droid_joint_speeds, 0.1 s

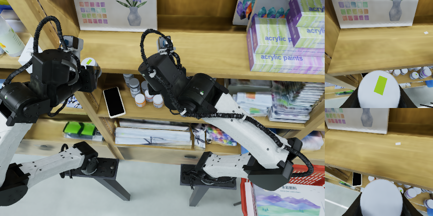R joints 62 61 84 -63 36 32, 207 -49 421, 81 27 -52, 27 -96 -8, 47. L joints -35 46 79 -66 -22 -17, 204 167 421, 85 -14 -51, -13 -99 6, 47. Camera -214 -112 946, 49 8 -87, 9 -100 -4

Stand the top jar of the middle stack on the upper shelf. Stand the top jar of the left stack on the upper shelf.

[-0.83, 0.40, 0.51, 0.19, -0.59, -0.64, 0.97, 1.00, 0.53, 0.54, 0.12, 0.68, 0.53, 0.98]
